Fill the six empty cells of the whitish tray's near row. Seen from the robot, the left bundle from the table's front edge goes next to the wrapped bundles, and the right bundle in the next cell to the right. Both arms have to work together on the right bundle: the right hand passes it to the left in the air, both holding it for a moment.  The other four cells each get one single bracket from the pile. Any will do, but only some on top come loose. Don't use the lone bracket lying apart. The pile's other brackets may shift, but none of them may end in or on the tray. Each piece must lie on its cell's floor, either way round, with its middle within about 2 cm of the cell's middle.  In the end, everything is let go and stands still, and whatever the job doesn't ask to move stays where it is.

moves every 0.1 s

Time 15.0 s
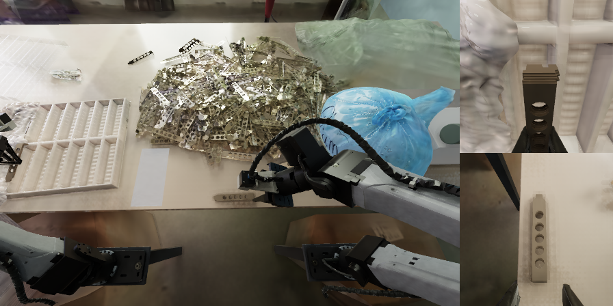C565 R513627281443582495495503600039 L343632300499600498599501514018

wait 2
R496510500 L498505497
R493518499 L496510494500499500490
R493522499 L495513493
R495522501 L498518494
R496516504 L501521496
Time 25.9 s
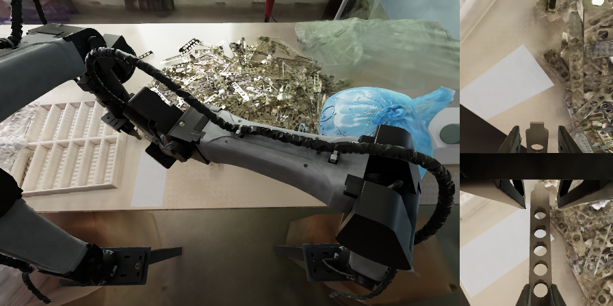C565 R454611309451582529553502585018 L440617318507599491552504585035

L498497499
L499498500
hold
hold
hold
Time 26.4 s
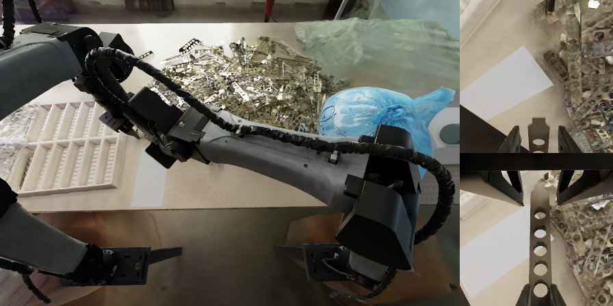C565 R454611309451582529553502585018 L440616318507599493552503585035

L500501500499500500472
L500501500500500500472
L500501500500500500486
L500501500500500500492
L500501500500500500492
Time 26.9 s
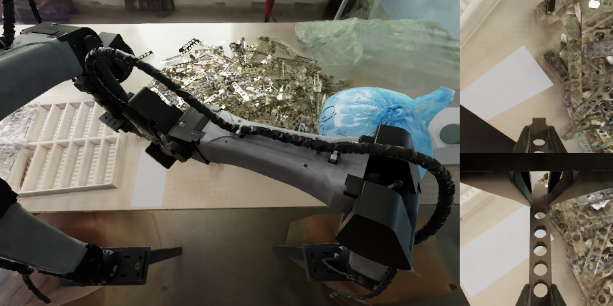C565 R454611309451582529553502585018 L440616318507599493552503585017

L500501500500500500491
hold
hold
hold
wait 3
R500499501501500500524
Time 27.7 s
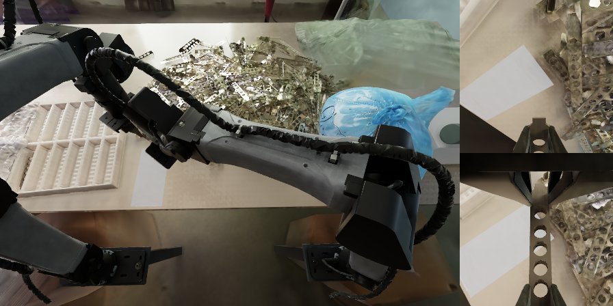C565 R454611309452583529553502585020 L440617318507599493552503585017

R500499500501500500524
R500499500500500500518
hold
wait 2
R513497492 L489499508
R525494484 L478499515
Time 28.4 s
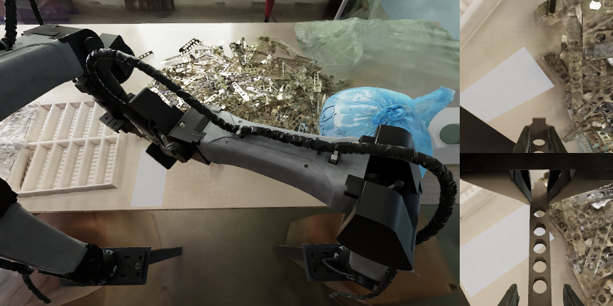C565 R456612308452583528553502585040 L439617318506600493552503586017

R526493483 L479498516
R526480484 L470503509499507499490
R525474485502502503500 L466507498497514500490
R533475482 L459509493497518500490
R526481487 L467510492496515500490
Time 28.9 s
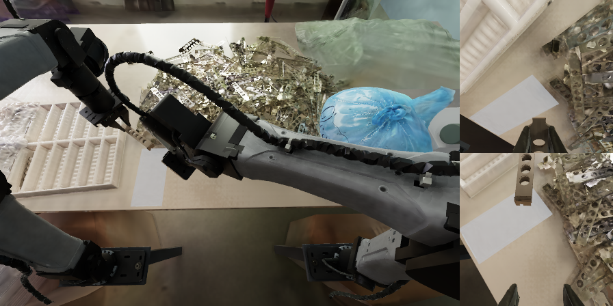C565 R466605300451582529553502585040 L426617321507600494556501583017

R529484490500505500500 L467510490497517500490
R535489492499507498500 L466509491497520500490
R545491490498509496500 L460510490498522499490
R537491494498508497500 L467508493498518500490
R539490498498510497500 L467509492498518500490
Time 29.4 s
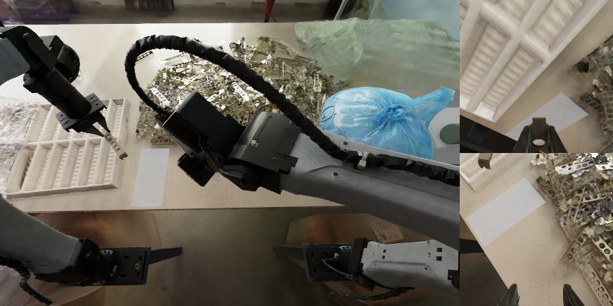C565 R477598296451581531557502582040 L411619318506600492570502572017

R543493501498512497500 L466510492498520500490
R552496501497514495500 L460511491498522499490
R543496502498512496500 L466511493498517499490
R543495502498512496500 L466513493498518499490
R545496502497513496500 L466514494498520499490
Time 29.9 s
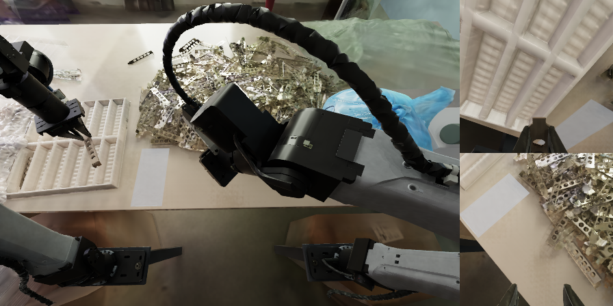C565 R490593295455582536566503575040 L398620315504599491582502558017

R553497502496515495500 L460514494498522499490
R543497502497513496500 L467512495498517500490
R543497500497512496500 L465511497499517500490
R545498500497513495500 L463509500500518500490
R553498500496514494500 L457510501500519499490
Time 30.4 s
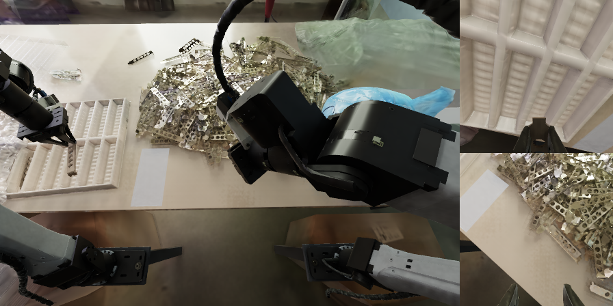C565 R504588296461583540575504566040 L384623312503599488591502542017

R544498500497512495500 L463509501500515500490
R544498499497512495500 L463511499500515500490
R546500498496513494500 L462512499500515499490
R552499498496515494500 L456513501501516499490
R544499498496512495500 L463512501500513500490
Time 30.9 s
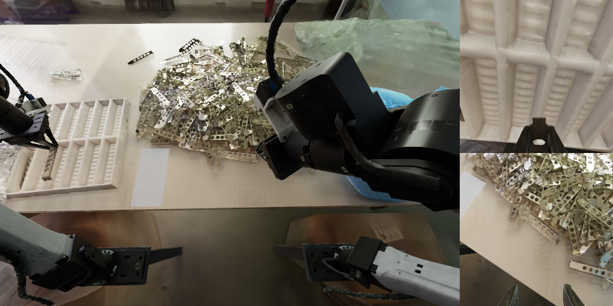C565 R519584296467584544584504555040 L368627310502599488595502530017

R544499496496512495500 L464513499500512500490
R545499496496512495500 L463513500500512500490
R548497497496513495500 L459514502501512499490
R541496496496511496500 L465514501500510499490
R536496496496509496500 L478511500500508499490
